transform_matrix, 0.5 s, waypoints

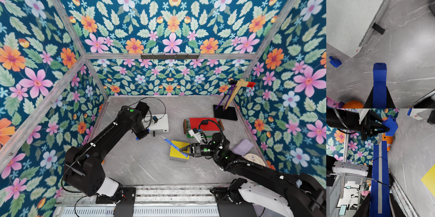R 180 -36 186, 7 98 -17, 29 -18 -94, 26. L 291 186 153, 15 -5 -99, -81 -58 -9, 13. Camera -44 63 804, 63 0 -77, 0 -100 0
right matrix: 0.954 0.293 0.067 0.180 -0.012 -0.185 0.983 -0.036 0.301 -0.938 -0.173 0.186; gripper: 0.026
left matrix: 0.573 -0.806 0.148 0.291 -0.810 -0.585 -0.047 0.186 0.125 -0.093 -0.988 0.153; gripper: 0.013

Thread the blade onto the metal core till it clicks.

right matrix: 0.953 0.294 0.068 0.180 -0.013 -0.185 0.983 -0.036 0.302 -0.938 -0.173 0.187; gripper: 0.000
left matrix: 0.121 -0.964 0.236 0.300 -0.983 -0.150 -0.106 0.164 0.137 -0.220 -0.966 0.182; gripper: 0.000
